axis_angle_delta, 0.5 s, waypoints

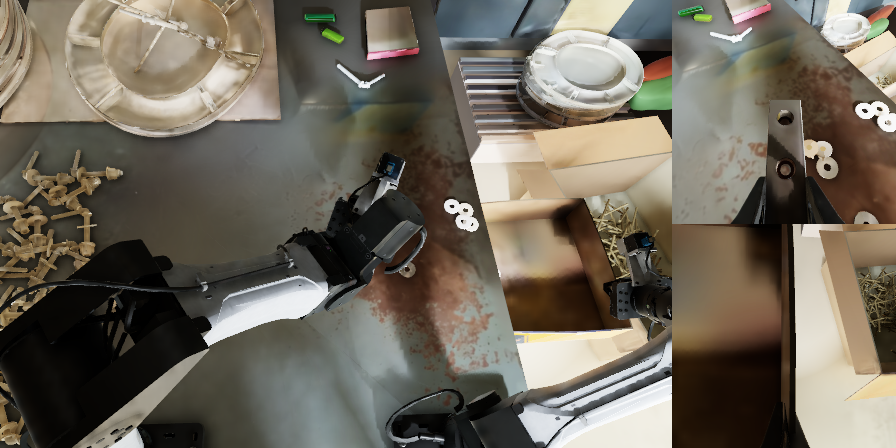R 252 -602 -75, 49 0 -87, 7 -100 4, 3. L 332 -115 103, 75 -30 -59, -40 -92 -3, 29. Camera 12 9 717, 43 -9 -90, -4 -100 9

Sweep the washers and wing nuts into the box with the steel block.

right gripper: 0.0
left position: 1.0 1.0 -1.2; rotation: 0.09 0.01 1.00 17.0; gripper: 1.9
